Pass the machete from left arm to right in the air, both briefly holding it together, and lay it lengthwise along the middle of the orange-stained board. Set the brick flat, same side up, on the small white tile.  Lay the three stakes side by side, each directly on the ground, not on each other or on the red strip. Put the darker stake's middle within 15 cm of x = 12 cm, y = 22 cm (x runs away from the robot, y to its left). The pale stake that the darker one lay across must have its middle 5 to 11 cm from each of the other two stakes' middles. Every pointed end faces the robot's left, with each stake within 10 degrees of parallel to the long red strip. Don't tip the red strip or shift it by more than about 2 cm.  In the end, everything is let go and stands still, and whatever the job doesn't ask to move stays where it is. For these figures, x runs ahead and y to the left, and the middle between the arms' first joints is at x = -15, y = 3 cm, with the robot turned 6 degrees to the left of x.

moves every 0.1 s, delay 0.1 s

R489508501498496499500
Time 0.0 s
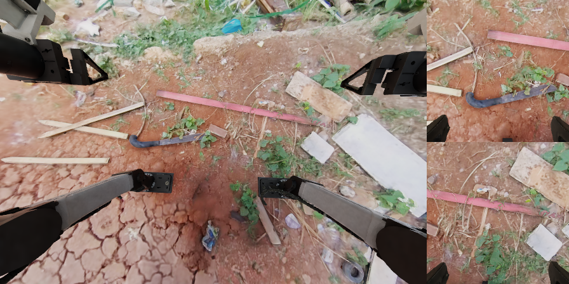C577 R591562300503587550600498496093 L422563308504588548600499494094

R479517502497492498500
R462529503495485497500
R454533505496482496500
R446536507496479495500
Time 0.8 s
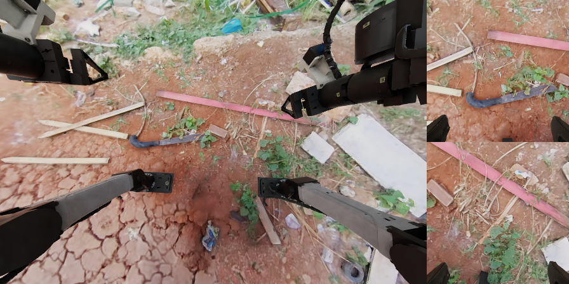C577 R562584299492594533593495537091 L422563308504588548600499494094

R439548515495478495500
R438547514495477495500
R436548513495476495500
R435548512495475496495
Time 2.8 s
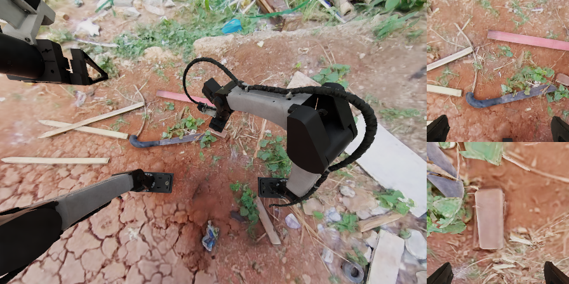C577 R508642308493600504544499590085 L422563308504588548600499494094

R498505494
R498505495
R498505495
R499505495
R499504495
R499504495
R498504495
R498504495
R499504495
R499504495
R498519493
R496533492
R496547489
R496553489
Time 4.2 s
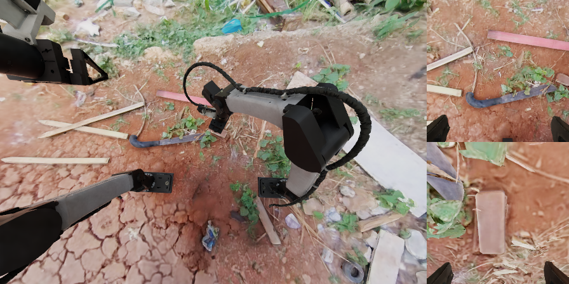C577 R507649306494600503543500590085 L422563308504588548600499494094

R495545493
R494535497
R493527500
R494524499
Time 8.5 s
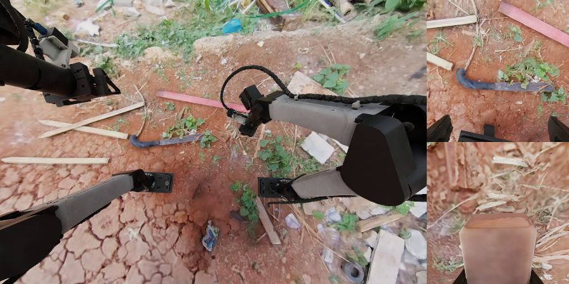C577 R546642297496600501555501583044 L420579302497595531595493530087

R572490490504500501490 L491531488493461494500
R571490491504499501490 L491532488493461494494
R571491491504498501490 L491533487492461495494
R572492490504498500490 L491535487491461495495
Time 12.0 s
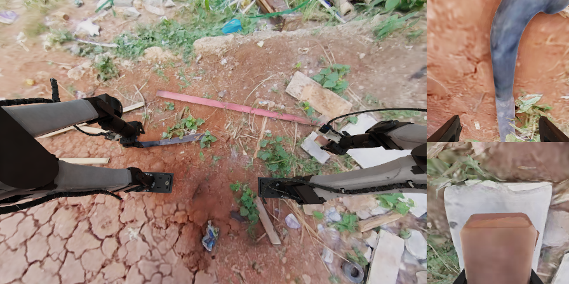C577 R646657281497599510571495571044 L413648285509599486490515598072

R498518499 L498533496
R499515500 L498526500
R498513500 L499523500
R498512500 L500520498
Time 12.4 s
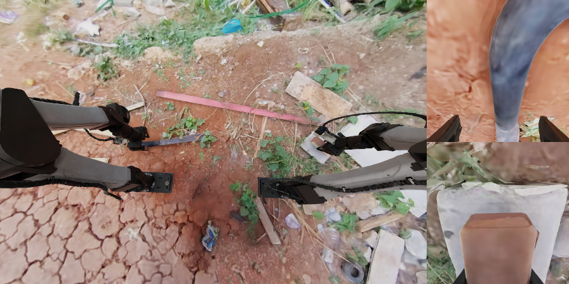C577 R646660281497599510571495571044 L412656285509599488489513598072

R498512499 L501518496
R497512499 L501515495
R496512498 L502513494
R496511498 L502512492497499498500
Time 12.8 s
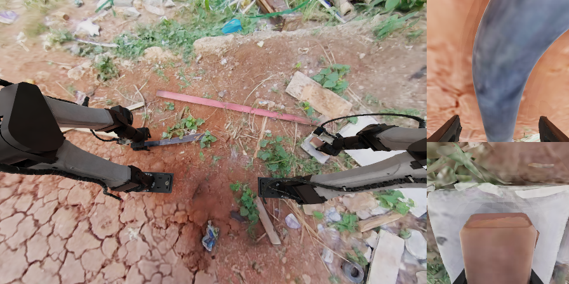C577 R647663281498599510571494571044 L412662286508599489489512599072

R496510498 L503512491497499498500
R496505498 L503507491497499498500
R496502498 L503500491497500498500
R496501498499500502527 L503498491497500498460
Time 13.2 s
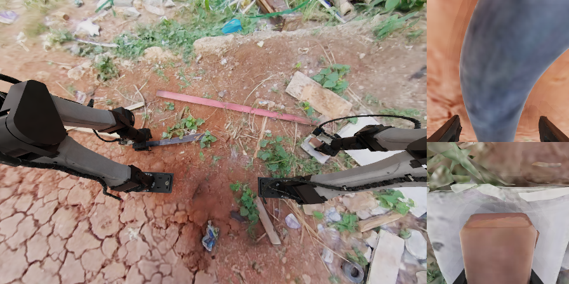C577 R647665281498599510571494571044 L412665286508599490489511599072

R496501498499500502527 L503498490496500498460
R496501498499500502524 L503498491496499498460
R496501498 L503498492497499498466
R496501498 L503498492497500498467
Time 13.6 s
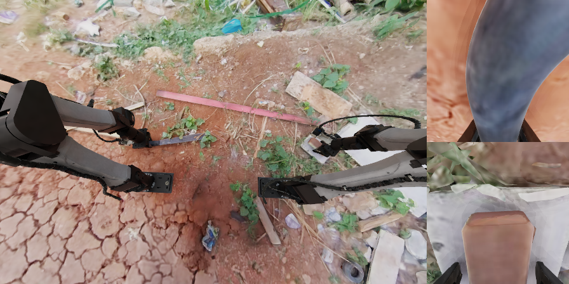C577 R647665281498599510571494571070 L412665286508599490489511599034

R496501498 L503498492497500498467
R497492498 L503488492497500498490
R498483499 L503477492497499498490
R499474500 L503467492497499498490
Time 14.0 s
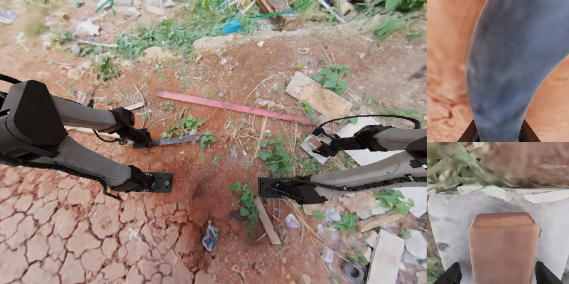C577 R645665280496599509571496571070 L411664286508599490489511599034

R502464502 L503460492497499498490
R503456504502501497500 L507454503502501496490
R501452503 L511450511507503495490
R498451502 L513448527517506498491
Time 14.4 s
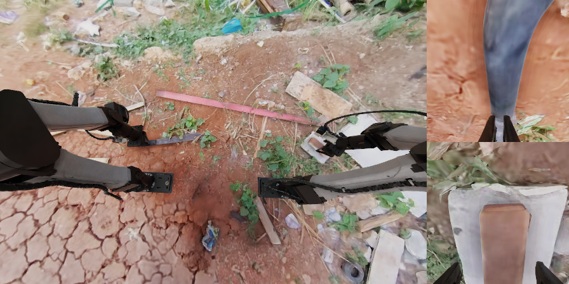C577 R645655280496599509571496571070 L411651289508600496489505599000

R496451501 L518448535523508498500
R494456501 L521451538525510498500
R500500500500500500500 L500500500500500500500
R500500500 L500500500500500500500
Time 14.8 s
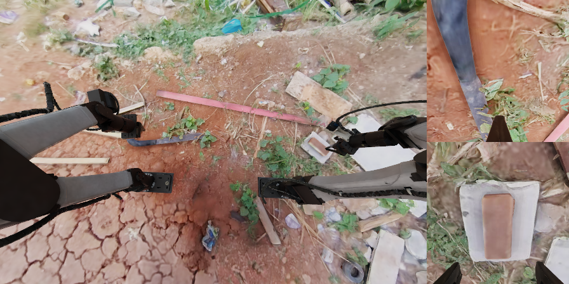C577 R646644280498599510571494570070 L415639299508598517495483598000

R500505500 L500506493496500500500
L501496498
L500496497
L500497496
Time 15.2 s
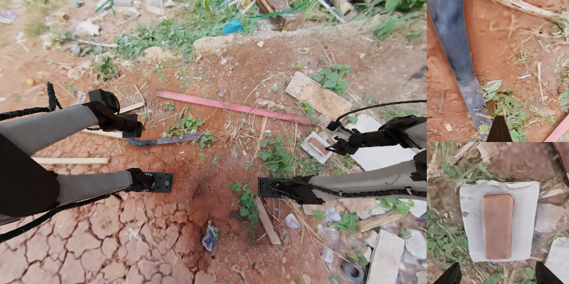C577 R646645280497599510571495570070 L414640299508598516495484599000

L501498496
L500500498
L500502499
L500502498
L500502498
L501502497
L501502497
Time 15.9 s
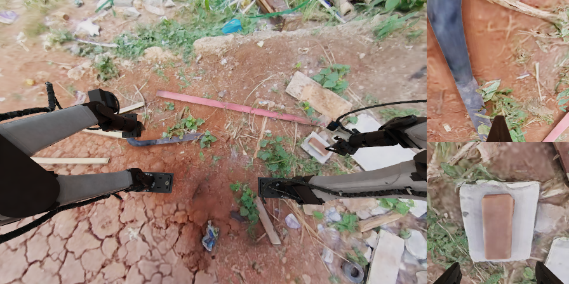C577 R646645280497599510571495570070 L414640299507598516495484599000

L501502497
L501502497
L501502496
L501502497
L501502497
L501502497
L501502496
L501502497
L501502497
L501502497
L500502497
L500502497
L500502497
L500502497
L500502497
L500502497
L500501498
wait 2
L500501499499500499540
L501501499499500499540
L500500499500500499540
L500499500500500499533
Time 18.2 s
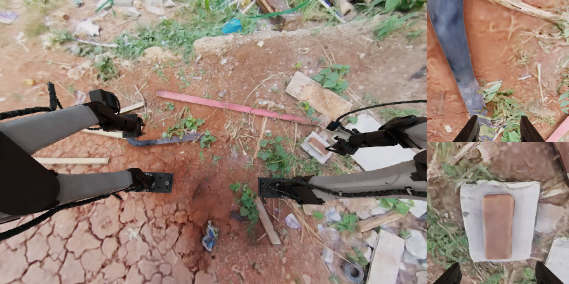C577 R646644280497599510571495570070 L414641299508598516495485599047

L500499500500500499525
L501499500500500499509
hold
hold
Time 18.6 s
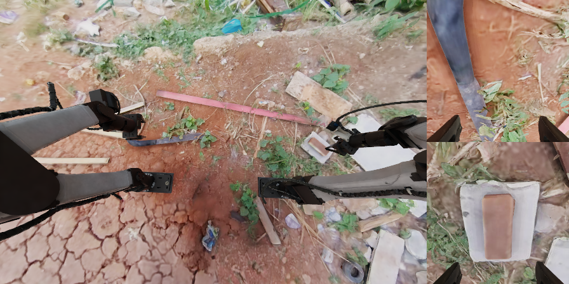C577 R646644280497599510571495570070 L414641299508598516495485599071

hold
L495508490493499498500
L489518480486498498500
L484528470479497497500
L479530466476496497500
L482527474481497498500
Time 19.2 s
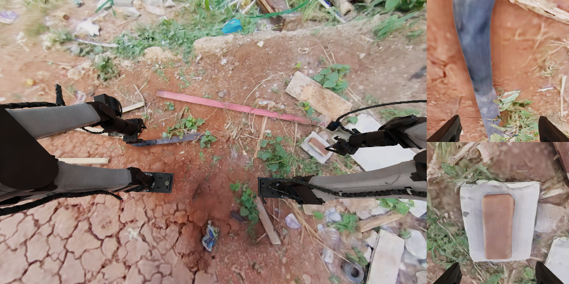C577 R646644280497599510571495570070 L411649291512599497492504600071

L486524481486499500500
L492522490493501501500
L493522496497501501500
L493522501
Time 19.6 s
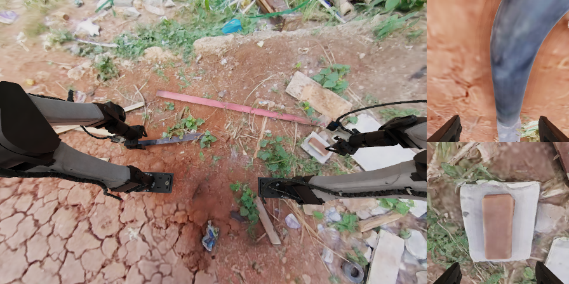C577 R646644280497599510571495570070 L409657286513598484491517598071

L494522502
L496519502
L496516501
L497514501
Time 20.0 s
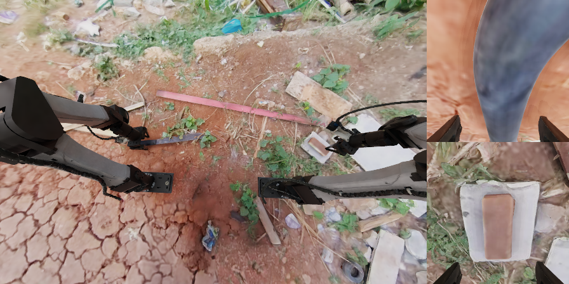C577 R646644280497599510571495570070 L408663287513598485491516598071

L498514500
L498508499
L498501498
L499499498500499501460
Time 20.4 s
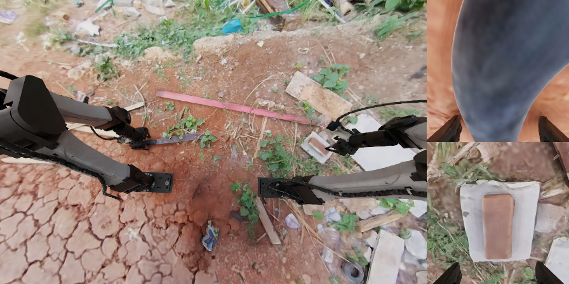C577 R646644280497599510571495570070 L408666287513598485491516598071

L499499498500499501460
L499499496499499501460
L500499495498499501466
L500499495498499501467
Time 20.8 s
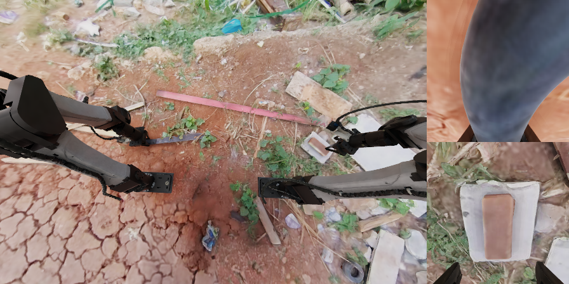C577 R646644280497599510571495570070 L407666288513598487491515599034

L500499495498499501467
L499488495
L499478495
L500467495
L501460497
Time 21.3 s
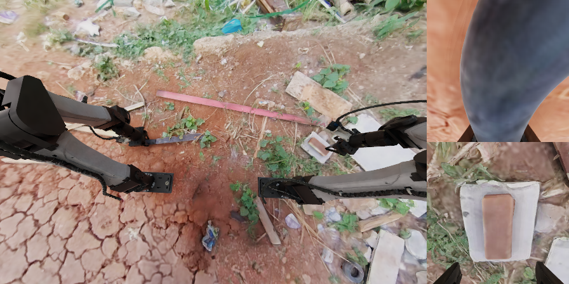C577 R646644280497599510571495570070 L406663287509598485491516598034

L506453509506501498490
L509448519512502497490
L514442536522505497490
L519439550530507497490
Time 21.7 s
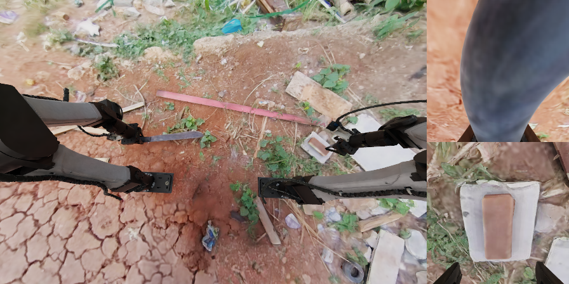C577 R646644280497599510571495570070 L405650291505600494492506599034

L522441556534509496490
L522443557535509496490
L515472531520506497490
L509499507506503498490
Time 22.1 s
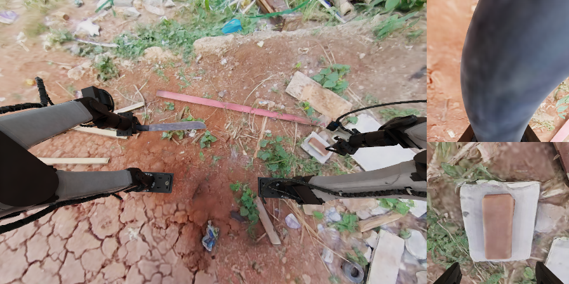C577 R646644280497599510571495570070 L410637302505598519500481598034

L506508498
L505506499
L503498507504501498490
L502493513506501498490
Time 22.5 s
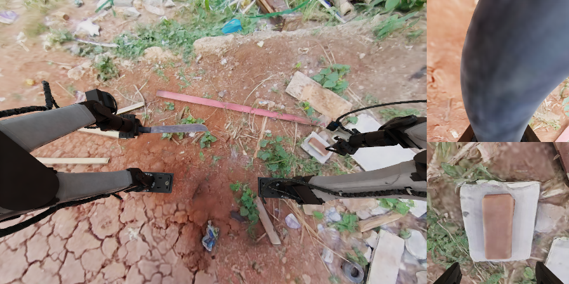C577 R646644280497599510571495570070 L411641298505599514500486599034

L502493513506501498490
L503493513506501498490
L503493513506501498490
L503493513506501498490
L503493513506501498490
L503493513506501498490
L503493512506501498490
L503493511505501498490
L502493509504501498490
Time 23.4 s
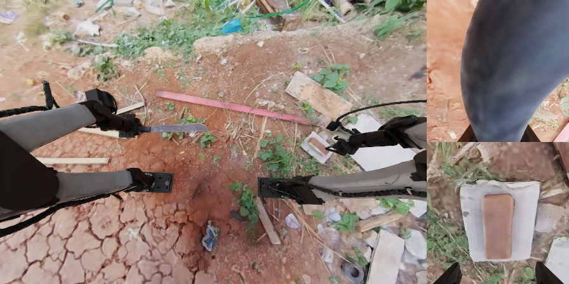C577 R646644280497599510571495570070 L411641299505599516500484599034

L502494508504501498490
L502494508504501498490
L501494508504500499490
L501494508504500499490
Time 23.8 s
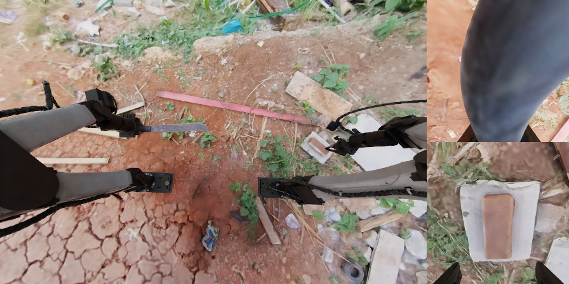C577 R646644280497599510571495570070 L411641299506599516500484599034

L501494507503500499490
L501494507503501499490
L501494507503501499490
L501494507503500499490
L501494506503500499490
L501494507503500499490
L501494506503501499490
L501494507503501499490
L501494507503500499490
R489495505501507503500 L512492512505501498490
R477490510501515507500 L522489518506502498490
R461484516502524511500 L539485527509502498490
R451480520503531515500 L548482533511501497490
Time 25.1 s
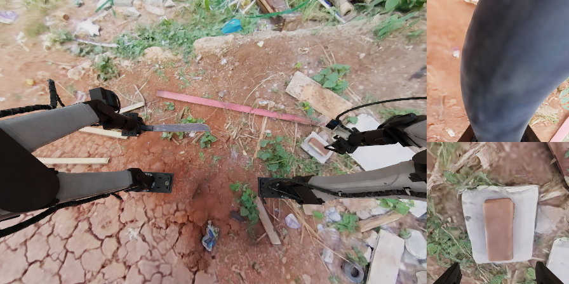C577 R643643282496599510575496566070 L416641301507598517505483598034

R445479520504536518500 L556478540513499496490
R444479520504539520500 L558474545515497496490
R443480520503541521500 L560472550517496496490
R443479521503542521500 L561473552517496496490
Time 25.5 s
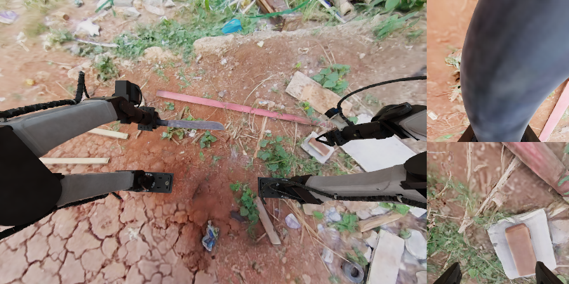C577 R626635290487598517593505537070 L438636310512596524513474596034

R444479523503542521500 L561475552516495496490
R445478523503542521500 L561477552515495495490
R447478524504542521505 L562476553516495495490
R448478525504542521505 L564474555517496495490
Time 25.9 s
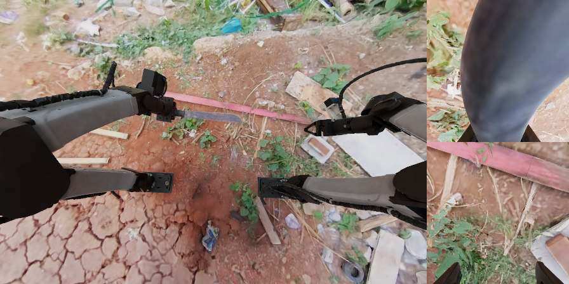C577 R608628296480595525598520503071 L459633320515594532516466593034

R449478526504542521500 L566473557518496494490
R452477530504543520500 L567473558519496493490
R453477531505543520500 L563476556519496493490
R455477532505543520500 L560479553519496493490
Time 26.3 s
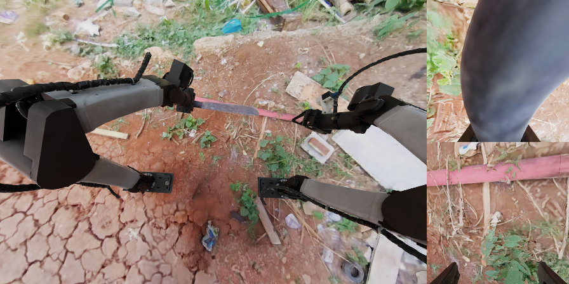C577 R591622301476591535589535470074 L480631332518590540519457588034

R456476532505544520500 L559473554519496491490
R458475534505544520500 L560466556519495489490
R459475535505545518500 L561459558520495487490
R459475536505546518500 L563454559520494486490
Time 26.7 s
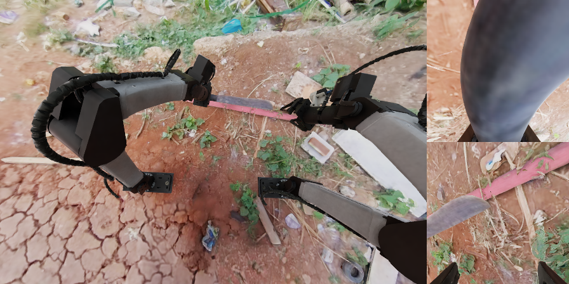C577 R575616307475586544570547446074 L495630340521587545519451585034

R460478538506546517505 L560457555519495486490
R462478540507547517505 L558461551518495486490
R466480544508548517500 L525496527507494496490
R468481548509548517500 L495527506497493504490
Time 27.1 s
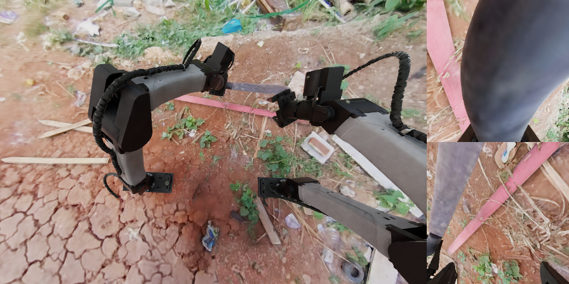C577 R558612313480584551539554426078 L513625352528580553516441580034

R471487551509543515500 L483526500496493505490
R473491549509538513500 L486514503499494503490
R475497549509528509500 L494498510503494499490
R475501547508519506500 L500485518507494496490
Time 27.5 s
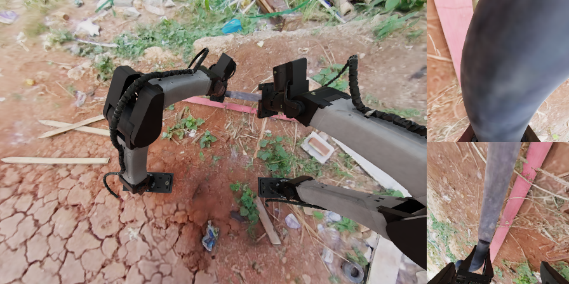C577 R546612323490582557507558419078 L510636347520587545520451585034

R477508546508512504500 L502481520509494495490
R478512545508508503500 L503481520509495495490
R485507535507506502500 L503481520509495495490
R492499526507505501500 L503481520509495495490
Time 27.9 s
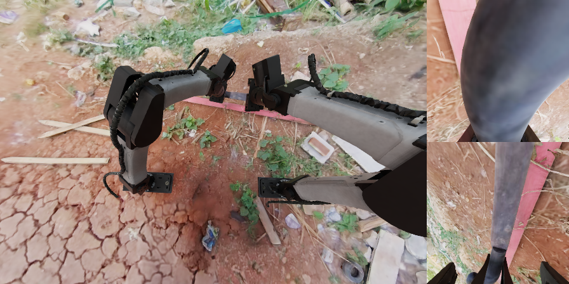C577 R539618332493581558497558419078 L510637347520587545520452585034

R497491520508504501500 L503481520509495495490
R498489518508504501500 L503481520509495495490
R498491517507503501500 L503481520509495495490
R498491516506503501500 L503481520508495494490
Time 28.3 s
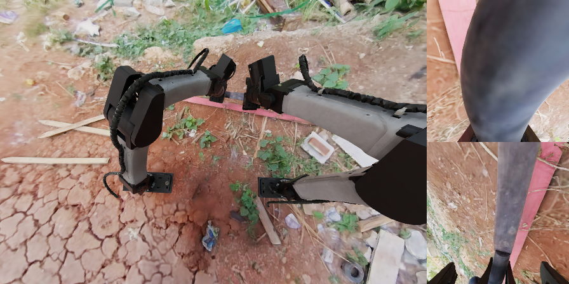C577 R538619334494580559495559420078 L510637347519587545520452585034

R498492515506502501500 L504482519508495494490
R498492515506502500500 L504482517508496495490
R498492515506502500500 L505483516507497495490
R498492515506502500500 L505484514507498495490
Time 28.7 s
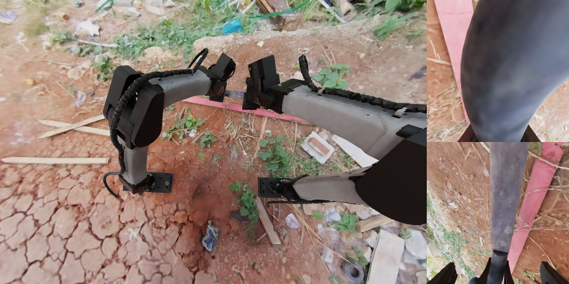C577 R538619334494580560495559420078 L510636348519586547517450585034

R498492515506502500500 L505484514506498495490
R498492515505502501500 L505484514506498495490
R498494513505502501500 L505485513506498496490
R499498508503501500500 L505485513506498496490
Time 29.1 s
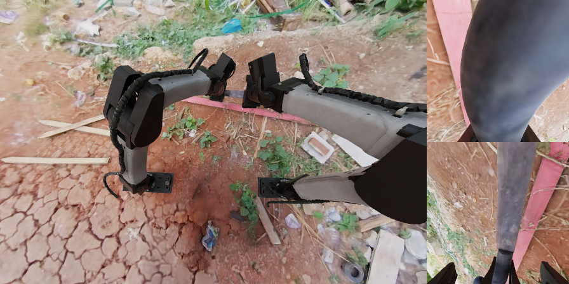C577 R537617336494578562494562422078 L510636348519586547517450585034

R500502505 L505485513506498496490
R500503503 L505484513506498496490
R500503503 L505485513506498495490
R500503503 L505485512506498496490
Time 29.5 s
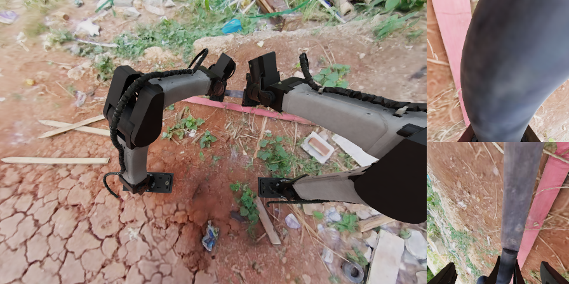C577 R537616337495577564494563423078 L510636349519586548517449584034

R500503503 L505486512505499496490
R500503503 L504486511505499496490
R500503503 L504487510505499496490
R500503502 L504487510505499496490
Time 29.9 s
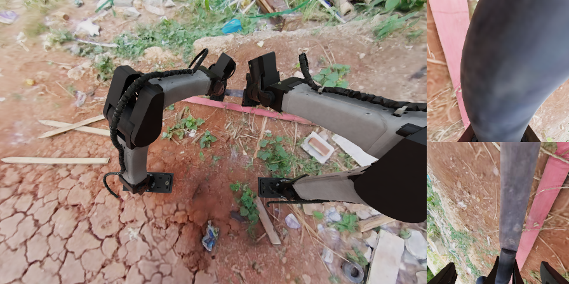C577 R537616337495577563494563423078 L510635349519585549516448584034

R500501502 L504487510504499496490
L503487510504499497490
L503487509504499497490
L503487509504499497490
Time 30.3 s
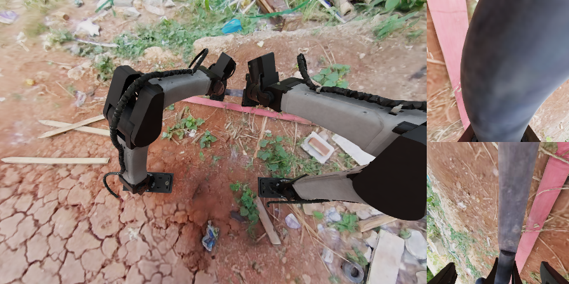C577 R537617337495577564494563423078 L510635350520585549516448584034

L503488509504499497490
L503488509504499497490
L503488509504499497490
L503488509504499497490
L503488509504499497490
L503488509504499497490
L503488508504499497490
L503491506503499498490
L502493503
L501495501
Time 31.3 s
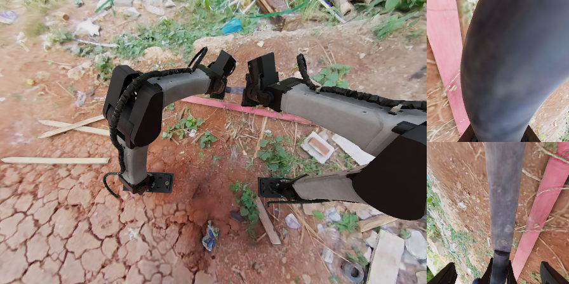C577 R537617338495577564494563423078 L511633352521583551514446583034

L501496500
L501497500
L501497500
L501497500
R499511509500500502500 L501497500
R499522517500500505500 L501497500
R498529522500499506500 L501497500
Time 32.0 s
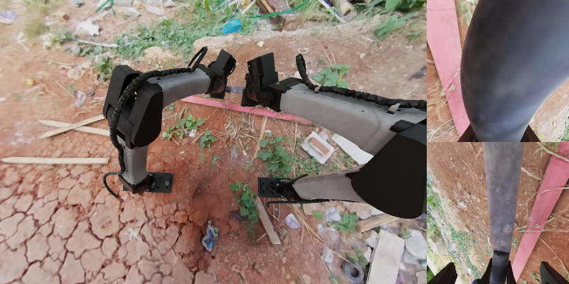C577 R537618339495577564494564423078 L511633352521583552514445583034

R498528522500499507500 L501497500
R497520521501499506500 L501497500
R494513520502498505500 L501497500
R493510519502498504500 L501497500
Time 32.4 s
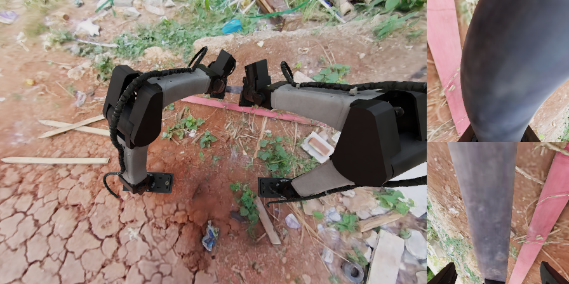C577 R536629345493578563491562422078 L511633352521583552514445583034

R495511518502498503500 L501497500
R498508512501498502500 L501497499
R500505506 L501498499
R500500502 L501498499
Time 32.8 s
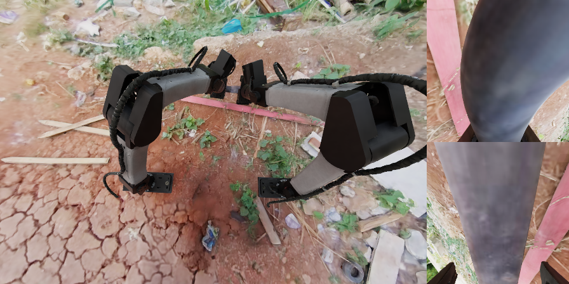C577 R535632349491577563491563423078 L511633352521583552514445582034

R500499502 L501497499
L501498499
L501498499
L501498499
L501498499
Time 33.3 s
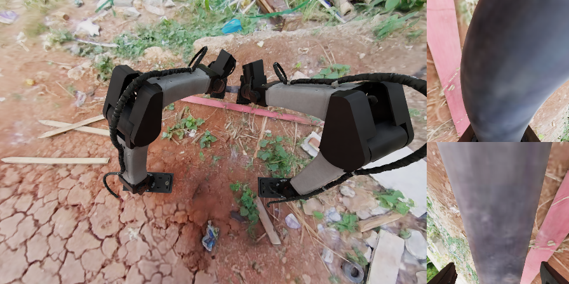C577 R535632349491576564491563423078 L511633352521583552514445582034

L501498499
L500498500
L500498500
L500498500
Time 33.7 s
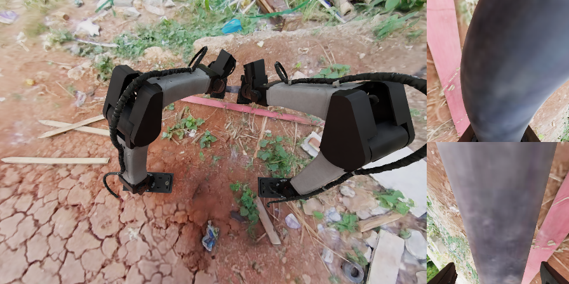C577 R535632350490576564491563423078 L511633352521583552514445582034

L500498500
L500498500
R501500499500501500460 L500498500
R501500499500501500460 L501498499
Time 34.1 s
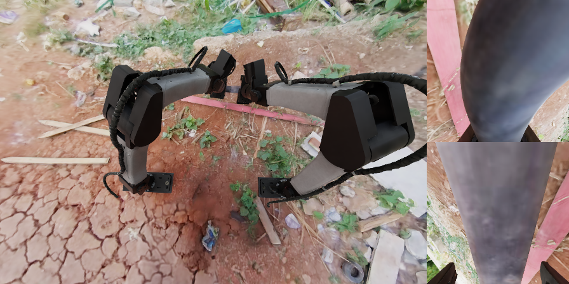C577 R535632350489576563491563423061 L511633352521583552514445582034

R501500499500501500460 L500498499
R501500499500501500461 L500498500
R501500499500501500464
R501500499500501500464 L500498499
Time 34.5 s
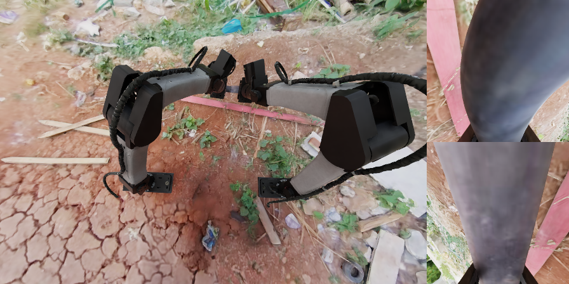C577 R535632350489577563491563423037 L511633352521583552513445582034

R501500500500501500464 L500498499
L500498499
L500498499
hold
hold
L500498500
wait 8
L500498500500500500540
L500499499500500500540
L499500499500501500540
R498495502 L495515494496501503514
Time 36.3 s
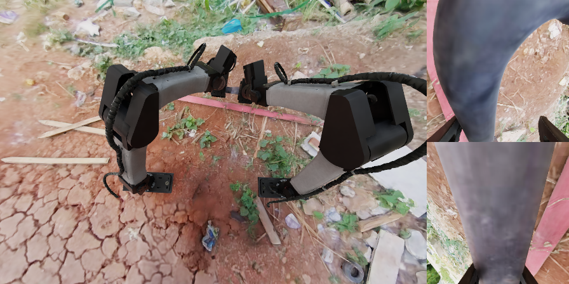C577 R536633349491578562489561422037 L512627354524580556511441580073

R497496502502497500490 L494525493494501505509
R496495503502497501490 L492533489492501507500
R495492505503497501490 L490540486490501509500
R494490506504497502490 L488543484489501509500
